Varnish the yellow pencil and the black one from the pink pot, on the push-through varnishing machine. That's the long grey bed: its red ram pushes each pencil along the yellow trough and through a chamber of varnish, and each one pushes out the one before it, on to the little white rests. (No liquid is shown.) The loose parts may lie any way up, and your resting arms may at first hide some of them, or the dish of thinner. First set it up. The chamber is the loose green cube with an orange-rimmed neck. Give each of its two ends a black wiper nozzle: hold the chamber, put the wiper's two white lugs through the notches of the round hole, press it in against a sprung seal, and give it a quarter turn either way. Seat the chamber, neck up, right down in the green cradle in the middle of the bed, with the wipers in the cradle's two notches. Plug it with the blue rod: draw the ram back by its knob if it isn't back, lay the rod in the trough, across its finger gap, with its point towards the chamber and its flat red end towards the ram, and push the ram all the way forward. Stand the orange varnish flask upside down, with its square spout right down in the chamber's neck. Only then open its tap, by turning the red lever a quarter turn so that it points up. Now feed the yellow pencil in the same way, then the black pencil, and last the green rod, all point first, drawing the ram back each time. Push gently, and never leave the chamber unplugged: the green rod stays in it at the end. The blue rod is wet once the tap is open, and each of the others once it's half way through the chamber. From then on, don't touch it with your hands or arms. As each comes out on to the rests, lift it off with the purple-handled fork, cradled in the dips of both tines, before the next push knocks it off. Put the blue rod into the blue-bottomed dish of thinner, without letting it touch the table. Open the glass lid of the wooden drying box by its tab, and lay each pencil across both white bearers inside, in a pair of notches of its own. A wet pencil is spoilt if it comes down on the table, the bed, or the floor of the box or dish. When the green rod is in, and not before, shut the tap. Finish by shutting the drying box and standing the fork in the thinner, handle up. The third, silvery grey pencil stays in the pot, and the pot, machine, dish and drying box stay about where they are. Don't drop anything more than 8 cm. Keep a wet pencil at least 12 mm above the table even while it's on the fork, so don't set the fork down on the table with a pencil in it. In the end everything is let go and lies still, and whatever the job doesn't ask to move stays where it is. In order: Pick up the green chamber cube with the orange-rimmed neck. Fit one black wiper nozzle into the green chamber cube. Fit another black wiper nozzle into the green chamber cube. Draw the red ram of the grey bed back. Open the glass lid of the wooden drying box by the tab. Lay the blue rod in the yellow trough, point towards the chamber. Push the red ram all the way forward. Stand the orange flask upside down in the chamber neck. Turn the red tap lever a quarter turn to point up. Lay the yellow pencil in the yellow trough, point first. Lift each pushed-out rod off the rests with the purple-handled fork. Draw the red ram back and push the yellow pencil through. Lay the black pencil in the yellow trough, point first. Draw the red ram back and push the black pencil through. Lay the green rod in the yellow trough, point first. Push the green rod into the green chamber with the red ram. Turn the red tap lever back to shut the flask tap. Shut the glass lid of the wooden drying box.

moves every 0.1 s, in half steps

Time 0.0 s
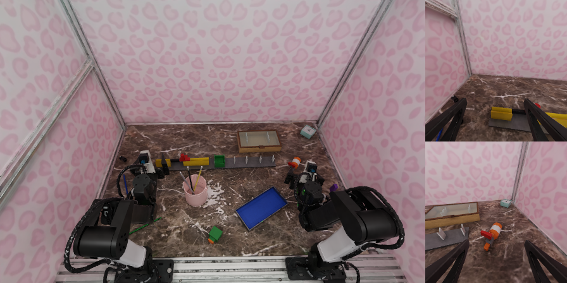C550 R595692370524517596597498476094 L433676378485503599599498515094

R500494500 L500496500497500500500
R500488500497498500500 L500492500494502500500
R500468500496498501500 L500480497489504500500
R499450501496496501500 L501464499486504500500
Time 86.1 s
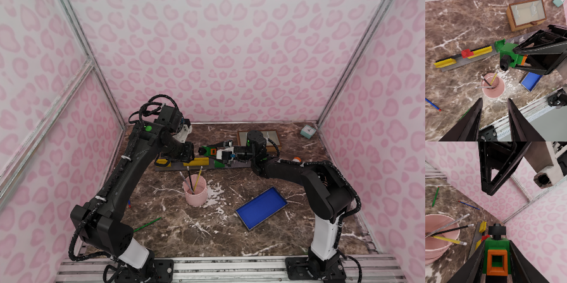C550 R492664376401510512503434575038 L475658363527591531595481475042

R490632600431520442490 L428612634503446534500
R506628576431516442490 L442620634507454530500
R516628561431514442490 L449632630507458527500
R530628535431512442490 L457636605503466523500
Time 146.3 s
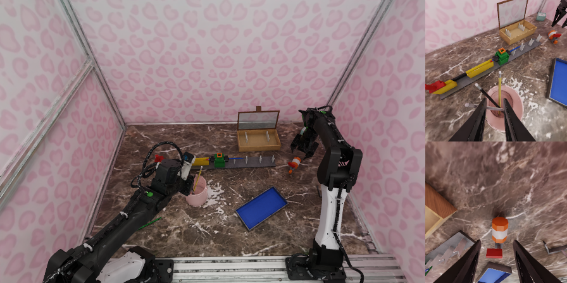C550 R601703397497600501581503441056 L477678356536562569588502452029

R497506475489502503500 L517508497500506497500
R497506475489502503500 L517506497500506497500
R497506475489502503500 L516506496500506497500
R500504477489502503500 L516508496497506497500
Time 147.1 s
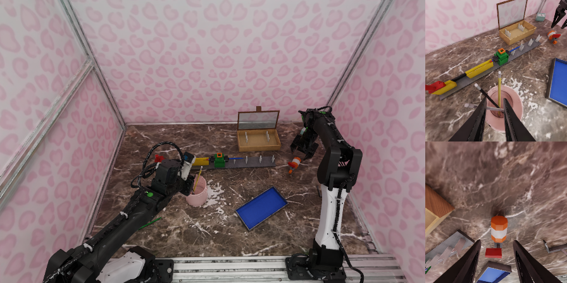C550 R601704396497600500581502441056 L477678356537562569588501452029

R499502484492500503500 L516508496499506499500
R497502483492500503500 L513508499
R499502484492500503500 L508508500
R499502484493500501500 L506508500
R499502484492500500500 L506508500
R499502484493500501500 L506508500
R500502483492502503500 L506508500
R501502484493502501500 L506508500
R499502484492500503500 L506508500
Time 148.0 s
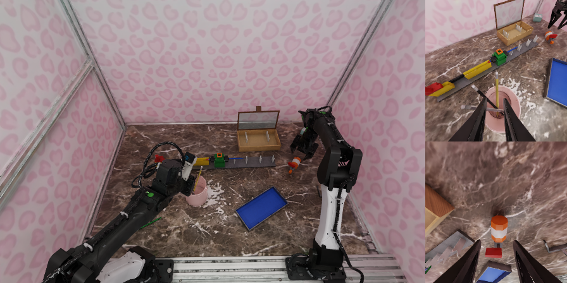C550 R600704396497600500581502441056 L479678355539562569587501450029

R499502484493500501500 L506508500
R499502484493500501500 L503506500
R499502484493500501500
R499502484492500503500
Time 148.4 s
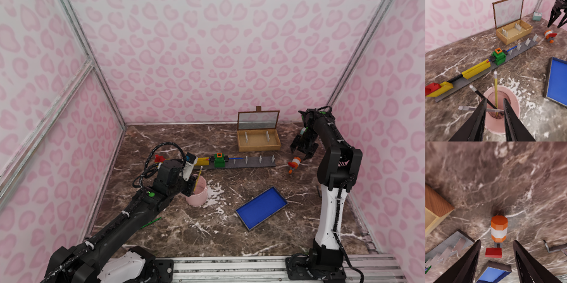C550 R600704396497600500581502441056 L479679355539562568586501450029

R499510484492500503500
R499518484493500501500
R500534486493500501500
R500548489493500501500
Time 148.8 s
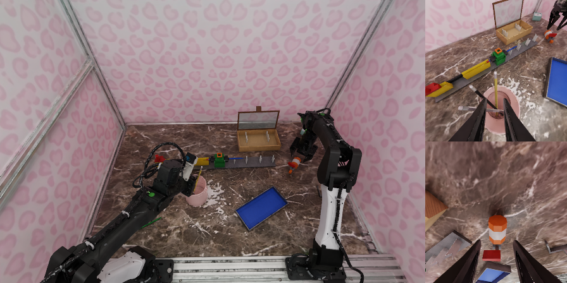C550 R600707394496600497581501441056 L479679355539562568586501450029

R499548496
R499548499
R499546499
R499540499
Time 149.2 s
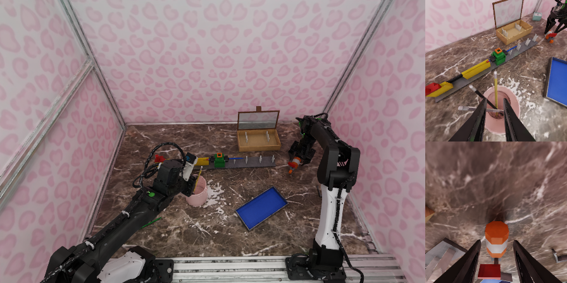C550 R600713394496600496581501441056 L479679355539562568586501450029

R500530500
R499522499
R500516497
R497514494
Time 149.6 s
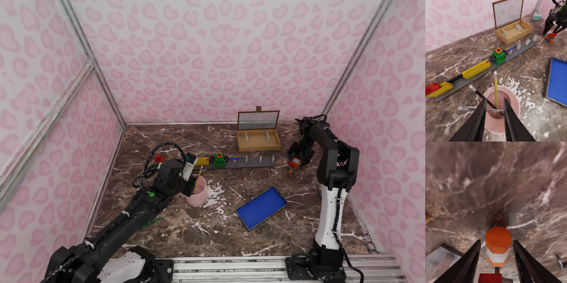C550 R600715395496600498581502441056 L479679355539562568586501450029

R499512493
R499512490
R499510490
R499512490
R499510490
R499510490
R499510490
R499510490494500503500
R499510490494500503500
R499510490
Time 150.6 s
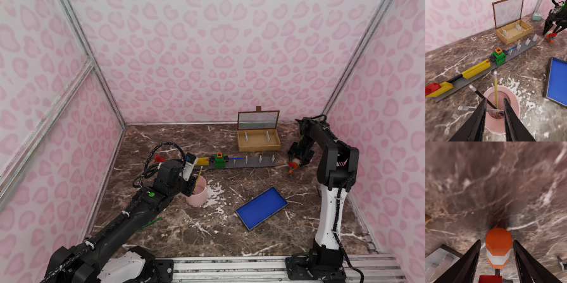C550 R600716395496600498581502441056 L479679355539562568586501450029

R499508490
R499508490
R500508492
R500506492
R500506492
R500506492
R500506492
R500506492
R500506492
R501506493
R501504493
R501502496
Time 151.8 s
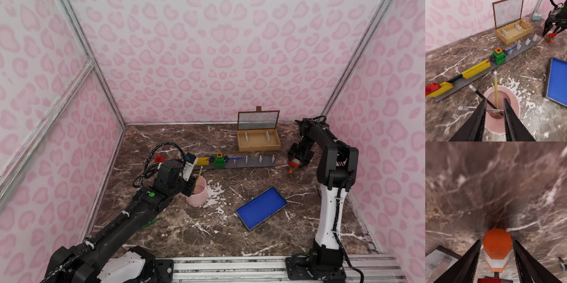C550 R600717394496600496581501441056 L479679355539562568586501450029

hold
hold
hold
R500498497500500500464
R500498497500500500464
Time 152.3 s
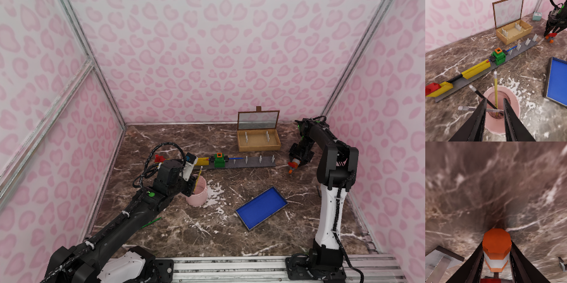C550 R600717394496600496581501441037 L479679355539562568586501450029

R499498499500500500480
R500498500500500500486
R500498500500500500486
R500498500500500500486
R500488500
R500480500
R492458506504496501490
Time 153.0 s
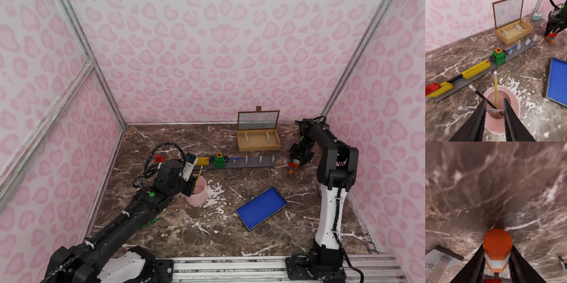C550 R600717393495600495581501441034 L479679355539562568586501450029

R484438516510492504490
R450418544530478516490
R419406566545464528490
R380392583564448538490
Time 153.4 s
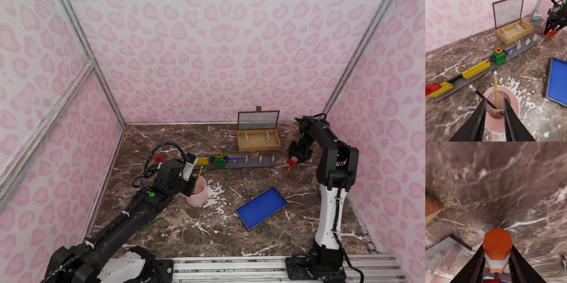C550 R597713395490599498583507445034 L479679355539562568586501450029

R351372600582436545490
R336364599590430548490
R330362596596428548490
R330364585596428548490
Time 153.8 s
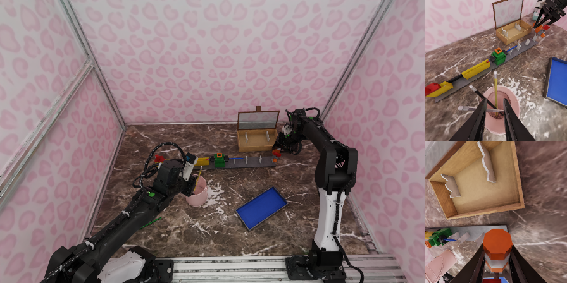C550 R575703405465592521590539478034 L479679355539562568586501450029

R330360576598428547490
R332352564600428547490
R333342551603428547490
R337338532606426547490
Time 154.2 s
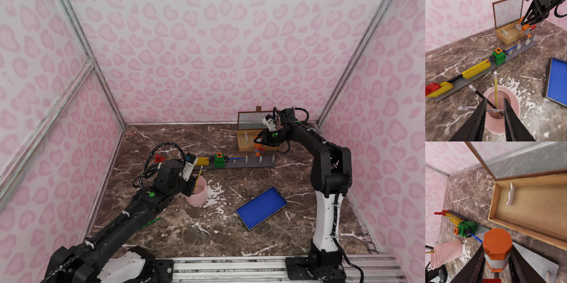C550 R549694412435569533576558528034 L479679355539562568586501450029

R340334518607426548490
R347336497610426548490
R353338480610426548490
R363350459612424547490
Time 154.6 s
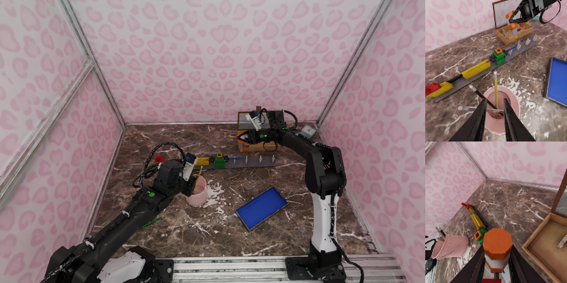C550 R527684411413541529548553570034 L479679355539562568586501450029

R371356445613424545490
R388384431607428543490
R400416419600432541490
R422458425581444533490
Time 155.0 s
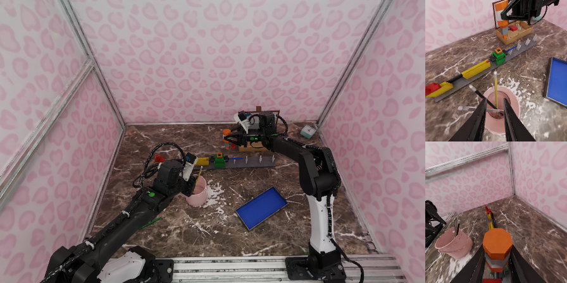C550 R510674402402515510513524596034 L479679355539562568586501450029

R441492435564456524490
R465504456547470518490
R477502472537480514490
R486490483530486513490
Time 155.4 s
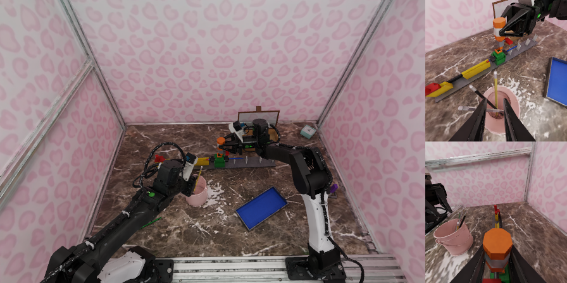C550 R505680396400509498499511599034 L479679355539562568586501450029

R489482489524490510490
R489476489523492509490
R490474490520492509490
R490476490518494507490
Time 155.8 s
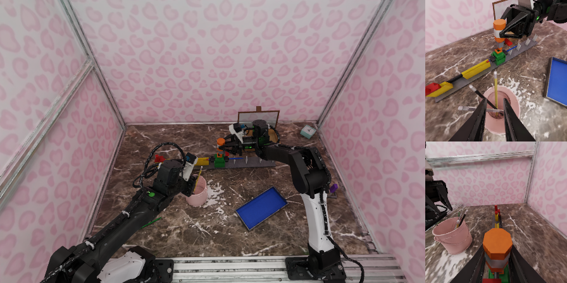C550 R505680396400508497498508600034 L479679355539562568586501450029

R490476490517494506490
R489476492514494506490
R489476492514494506490
R490476493514494506490
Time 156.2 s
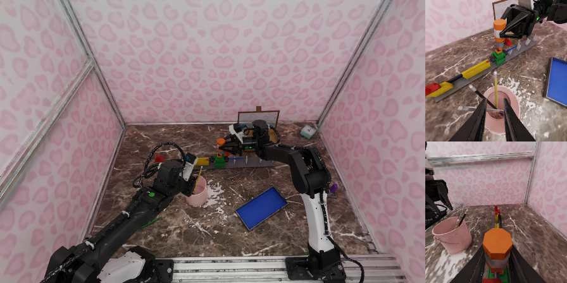C550 R505681396400507497497507600034 L479679355539562568586501450029

R490476493514494506490
R489476492514494506490
R489476492514494506490
R490476493514494506490
R490476493514494506490
R490476493514494506490
R490476493514494506490
R490476493514494506490
R490476493511496506490
R493480496510496504490
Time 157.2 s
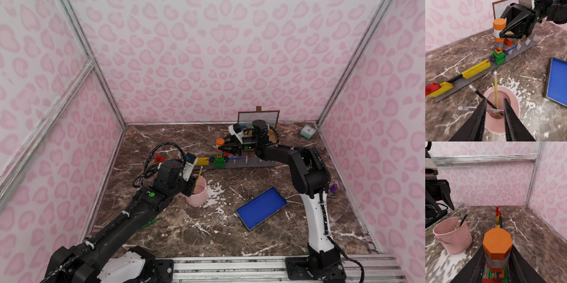C550 R504679395400506495495503600034 L479679355539562568586501450029

R496484499507498504490
R499486501
R500488503
R500490503
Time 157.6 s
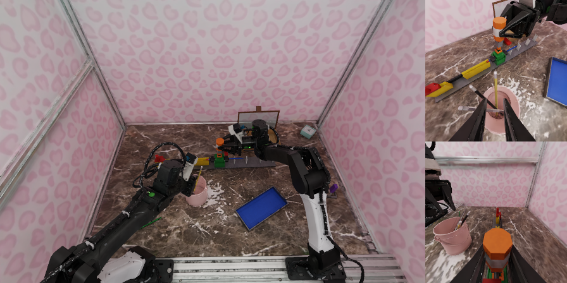C550 R503678394400505494494501600034 L479679355539562568586501450029

R500492503
R500494503
R500494503
R500494503
R500494503
R500494503
R500498503
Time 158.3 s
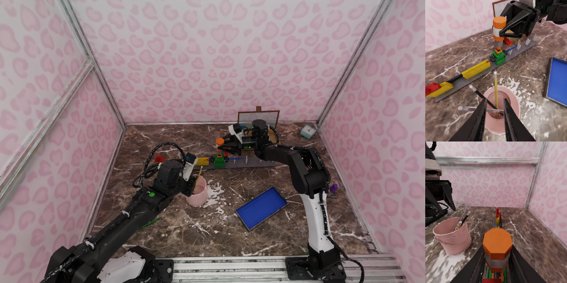C550 R503678394400505494494500600034 L479679355539562568586501450029

R501502504501502499490
R501506504
R501512504
R503514506
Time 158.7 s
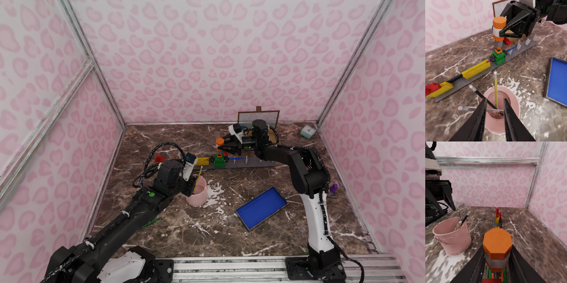C550 R503678394400505494494500600034 L479679355539562568586501450029

R503514506
R503510506
R504506504
R504504504
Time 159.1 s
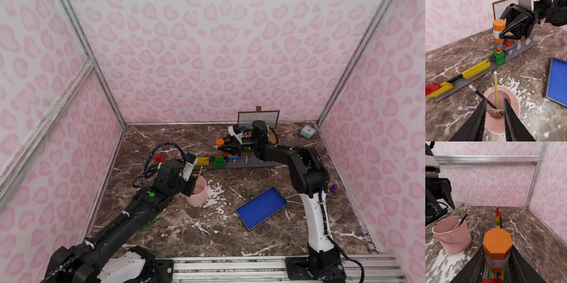C550 R503680395400505494494501600034 L479679355539562568586501450029

R504502504
R504502504
R504502504
R504502504
R504502504
R503502503
R503502503
hold
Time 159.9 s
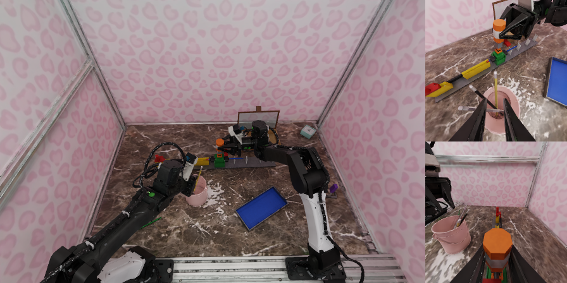C550 R503680395400505494494499600034 L479679355539562568586501450029

R503502503
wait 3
R500504503
R500506503
R499510501
R499514501500502497490
R500520503
R500526503
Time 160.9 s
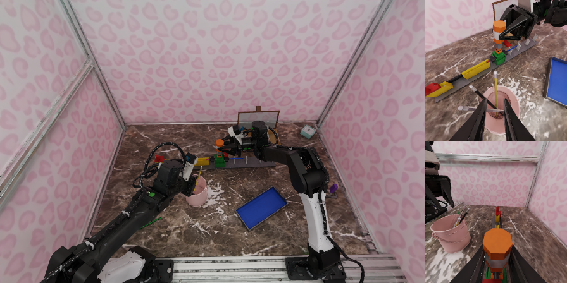C550 R503681395400506494494499600034 L479679355539562568586501450029

R501530504
R500530503
R501524501
R501516501
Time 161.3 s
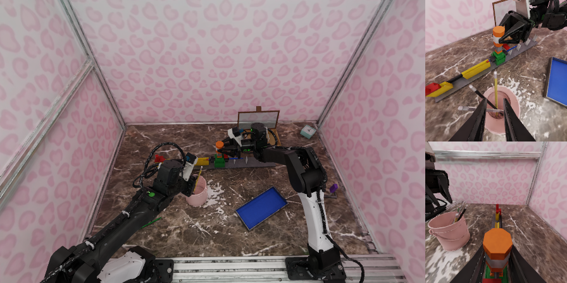C550 R503684395400506494494500600034 L479679355539562568586501450029

R501512501
R500510500
R500510500
R500510500
R503510500
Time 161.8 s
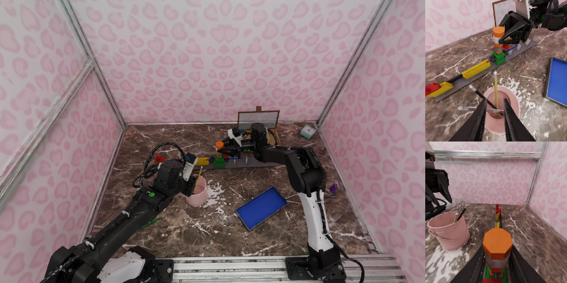C550 R503685395400506494494499600034 L479679355539562568586501450029

R503510500
R501508501
R500506500
R500506500
R501506501
R501506501
R501506501
R501506501
R501504501
R500504500
R500506500
R501504501
R501504501
R501504501
R500504500
R500504500
R500504500
R501504501
R501504501
R501504501
R500504500
R500504500
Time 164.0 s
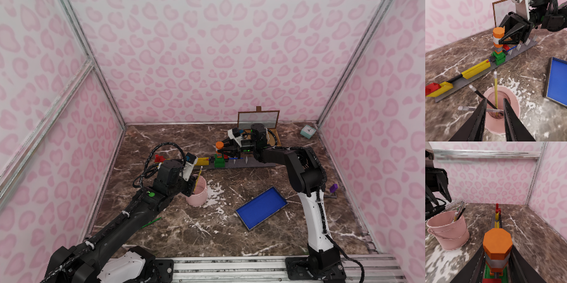C550 R503685395400506494494499600034 L479679355539562568586501450029

R500504500500502500525 L503504503
R503504500500502500525 L504506507
R501506499500500500518 L508514514500502500500
R501506499 L514520523499504499500
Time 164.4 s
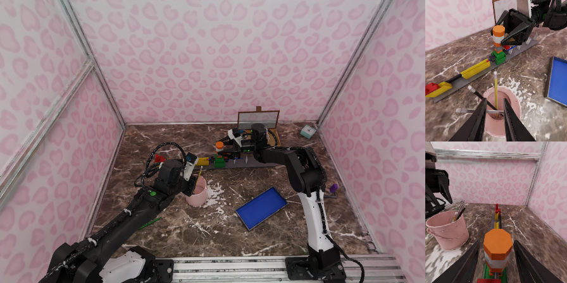C550 R503685395400506495494498600057 L480681356539563567586500449029

R501506499 L517522525
R501506499 L520520525501506499500
R510506501 L516506521506506497500
R518506501 L511500517506504497500
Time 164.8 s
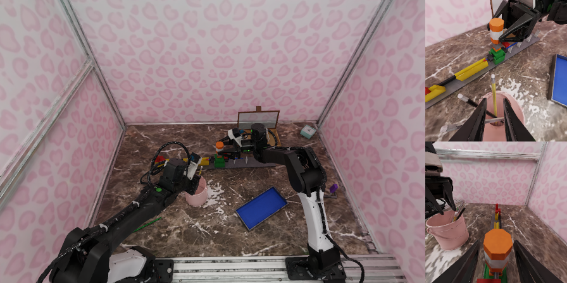C550 R503685395400506495495497600057 L482685359540564565585500448029

R535504501 L507494513506504497500
R554502500 L503496508
R568494494506506497500 L503498506
R574478489520510494500 L501498504
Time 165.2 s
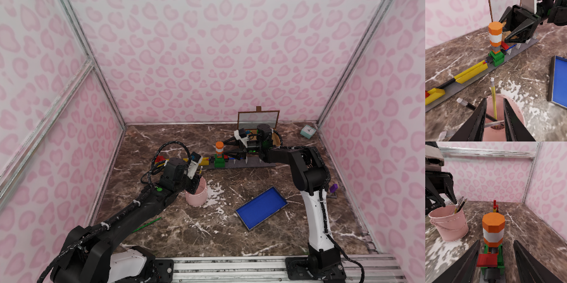C550 R512689396400507498498498600057 L483685360541563566585500447029

R569454479551516492500 L501498504
R562430477581522487500
R551434475603526482500
R542448477613528477500
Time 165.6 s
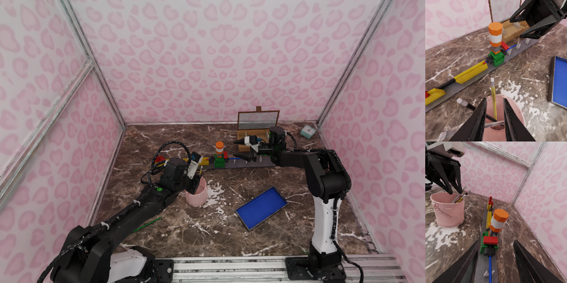C550 R522683392401512512507465593057 L483685360541563566585500447029

R528468486617526476480
R521480493620524476480
R510486501622524477489
R501486504623522479500
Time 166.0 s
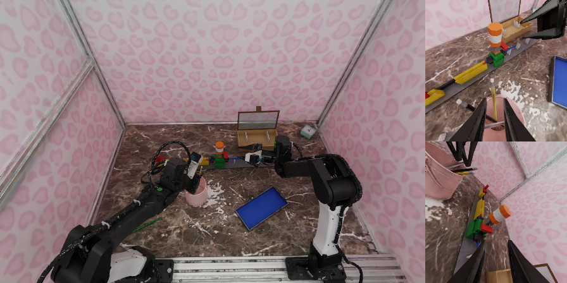C550 R526685388405513529508422562038 L483685360542563566584500446029

R493490504620522482500
R487502504617522485500
R489534500592520487500
R489554494569516487500
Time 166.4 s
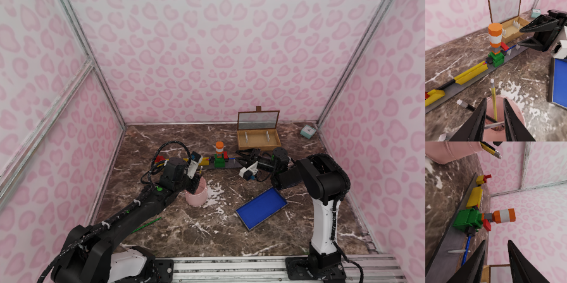C550 R523691387408505540503402518038 L483685360542563566584500446029

R492536494547512493500
R493516496533508496500
R496498499521506499500
R497496497513504499500
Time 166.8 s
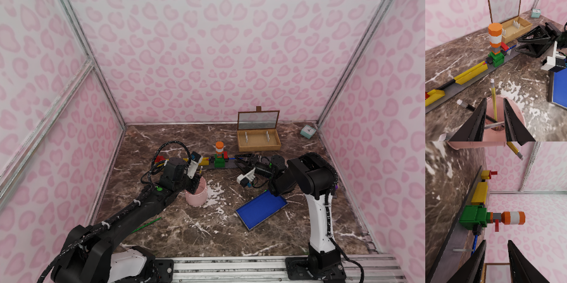C550 R523696386410501543500400502038 L483685360542563566584500446029

R497498497506504500500
R497504497
R497504497
R497506497
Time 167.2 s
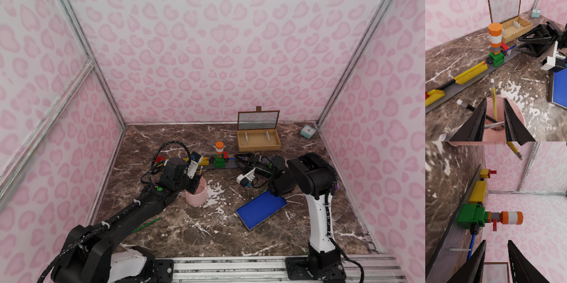C550 R523695386410500544500400499038 L483685360542563566584500446029

R497506497
R497508497
R497508497
R497506497
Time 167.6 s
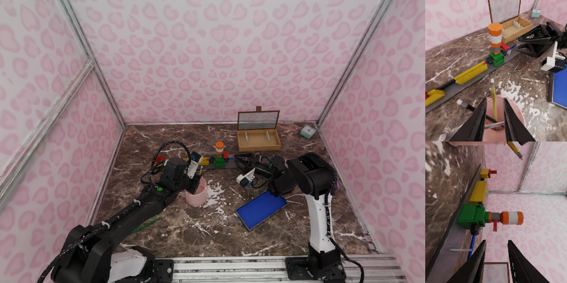C550 R523695386410500544500400499038 L483685360542563566584500446029

R499506496
R499504496
R497504497
hold
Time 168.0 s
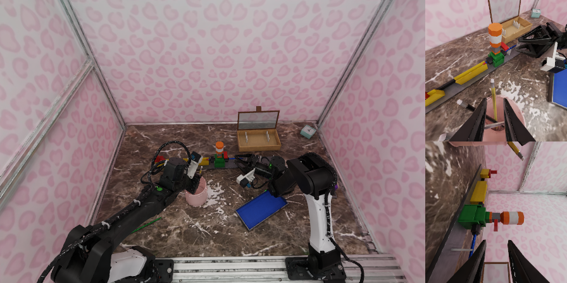C550 R523695386410500544500400500038 L483685360542563566584500446029

hold
R494502500 L501502501
R489502503 L501502504
R480502508 L506506508
R472502514 L507508513
R463502523 L510508518
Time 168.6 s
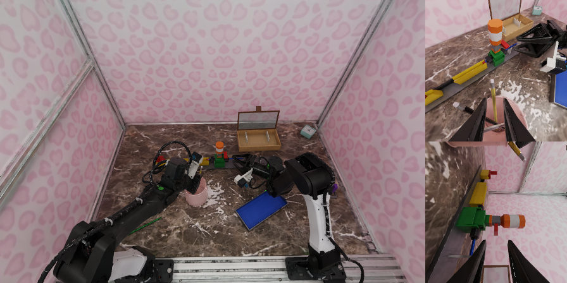C550 R519695386410500544500400499038 L484687361541564565584500446029

R459502527 L513508521
R462506524494504497500 L513504521506500497500
R466506523493504499500 L514500520507500496500
R476508518493504499500 L511494517507500496500
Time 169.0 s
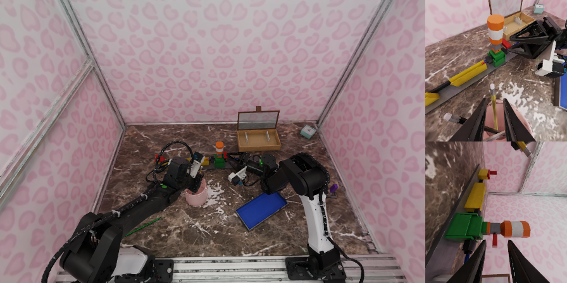C550 R513695389410500544500400499038 L485689364542564565584500446029

R486508517494504497500 L510494513506500497500
R493508513494504497500 L507494507
R496506510 L507494504
R496502507 L506492503
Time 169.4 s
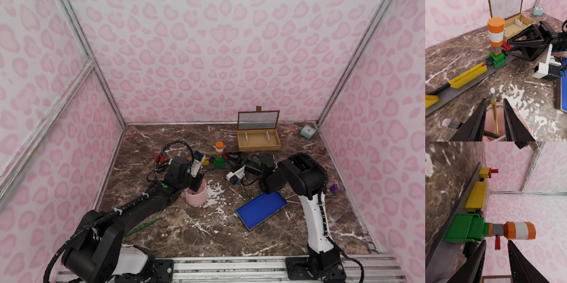C550 R512696390411501545499400501038 L485689365542563566584500446029

R496500507 L506494503
R496498507 L504494501
R496498507 L504494501
R496498507 L503494503
R496498507 L503494503
R497498506 L504494501
R497498506 L504494501
R497498506 L504494501
R497498506 L504494501
R496498504 L504494501
R496498504 L504494501
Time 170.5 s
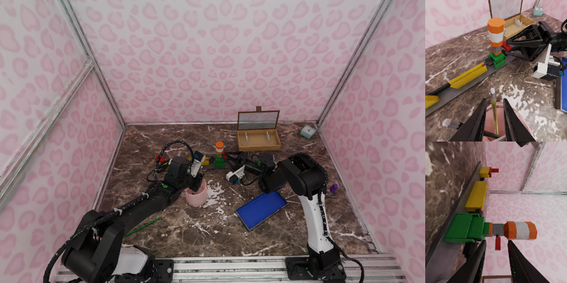C550 R512696390411502545499400501038 L485689365542563566584500446029

R497498503 L503494503
L501494504
L501496504
hold
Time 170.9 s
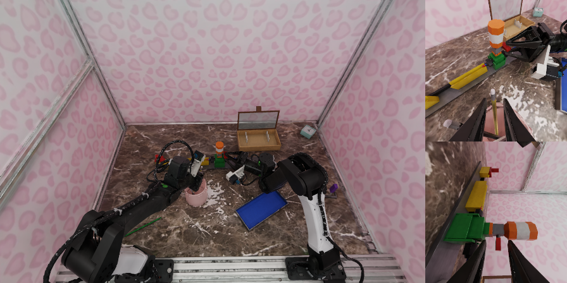C550 R512696390411502545499400501038 L486689365542562566584500446029

hold
hold
hold
hold
R500498500501500501461 L500498500500498500472
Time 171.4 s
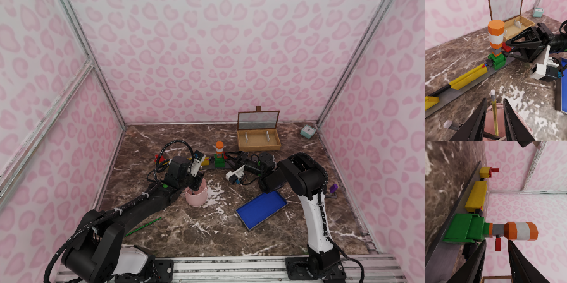C550 R512696391411502545499400502027 L486689365542562566584500446020

R500498500501500501461 L500500500500498500472
R500498500500500500484 L500500500500498500489
R500502500499498501492
R500500500500498500492
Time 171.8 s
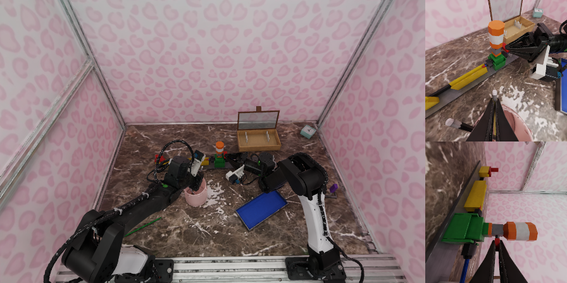C550 R512696391411502545499400501008 L486689365542562566584500446005

R500502500499498501492
hold
hold
hold
hold
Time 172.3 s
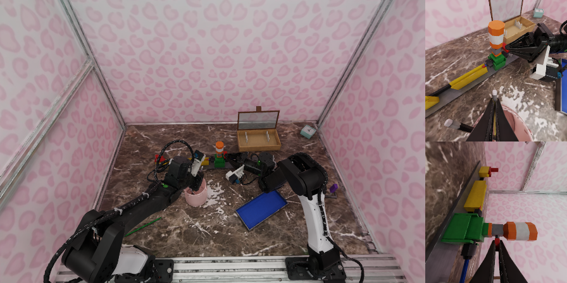C550 R512696391411502545499400501008 L486689365542562566585500447005

R501504499493500501492
R501506499486500500492
R501510499473500499492
R501514496460500497492
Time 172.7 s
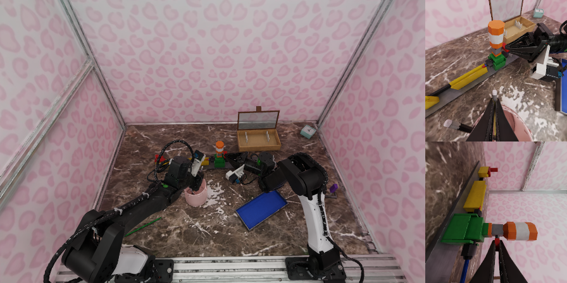C550 R512696391411502545500400504008 L486689365542562566585500447005

R503516494448498496492
R503518492441498494492
R503518492439498493492
R504518490439500493492
